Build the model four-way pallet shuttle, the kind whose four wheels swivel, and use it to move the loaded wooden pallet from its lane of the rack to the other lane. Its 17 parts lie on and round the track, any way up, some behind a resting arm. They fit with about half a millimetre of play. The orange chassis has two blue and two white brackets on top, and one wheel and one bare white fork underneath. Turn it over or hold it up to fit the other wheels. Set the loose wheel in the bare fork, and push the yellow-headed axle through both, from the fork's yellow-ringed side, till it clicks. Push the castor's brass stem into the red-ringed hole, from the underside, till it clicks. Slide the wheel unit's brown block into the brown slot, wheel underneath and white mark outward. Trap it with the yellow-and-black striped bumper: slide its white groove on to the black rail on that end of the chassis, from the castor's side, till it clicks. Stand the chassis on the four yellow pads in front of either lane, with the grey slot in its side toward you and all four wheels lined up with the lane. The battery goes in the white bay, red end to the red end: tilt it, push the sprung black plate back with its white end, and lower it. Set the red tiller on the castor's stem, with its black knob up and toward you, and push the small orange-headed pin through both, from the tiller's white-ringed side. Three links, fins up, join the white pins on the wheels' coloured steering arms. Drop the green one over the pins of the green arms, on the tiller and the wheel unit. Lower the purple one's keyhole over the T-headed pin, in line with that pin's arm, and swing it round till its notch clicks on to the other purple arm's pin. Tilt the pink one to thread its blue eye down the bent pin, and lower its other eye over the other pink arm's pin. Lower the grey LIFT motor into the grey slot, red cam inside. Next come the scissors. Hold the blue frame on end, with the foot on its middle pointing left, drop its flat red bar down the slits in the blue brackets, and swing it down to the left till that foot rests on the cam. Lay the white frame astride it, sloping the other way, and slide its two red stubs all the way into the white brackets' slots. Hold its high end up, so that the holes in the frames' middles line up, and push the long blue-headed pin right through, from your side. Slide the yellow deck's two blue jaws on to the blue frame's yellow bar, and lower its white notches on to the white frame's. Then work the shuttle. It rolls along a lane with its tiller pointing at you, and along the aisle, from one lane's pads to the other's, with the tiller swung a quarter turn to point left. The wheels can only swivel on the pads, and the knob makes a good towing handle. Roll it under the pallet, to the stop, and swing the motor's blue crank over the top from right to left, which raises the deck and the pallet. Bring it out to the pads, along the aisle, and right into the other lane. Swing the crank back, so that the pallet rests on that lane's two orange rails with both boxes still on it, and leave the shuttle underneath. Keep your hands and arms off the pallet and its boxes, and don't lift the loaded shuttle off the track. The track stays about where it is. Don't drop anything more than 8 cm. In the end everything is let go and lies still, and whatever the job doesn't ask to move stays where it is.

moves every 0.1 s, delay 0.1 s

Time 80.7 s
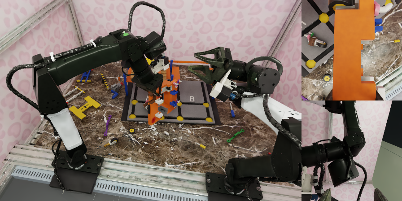C547 R530580363402483504516403482052 L506627378533594511574481436043

R492532514495499499500
R493532514494500499500
R492533513493500499500
R491542516490500499500
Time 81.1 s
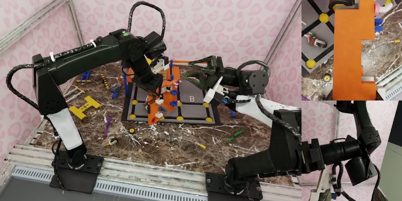C547 R528591367401485504514402484052 L506627378533594511574481436043

R492534515490500499500
R493535513490501499500
R492535511490501499500
R491545512488502499500
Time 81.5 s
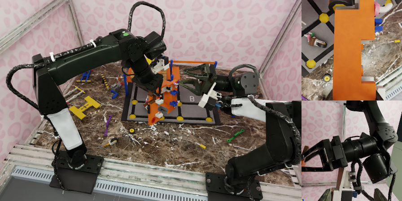C547 R526601370401487504513401490052 L506627378533594511574481436043

R493535511489502499500
R493535509489503499500
R493536508490503499500
R492547508487503498500
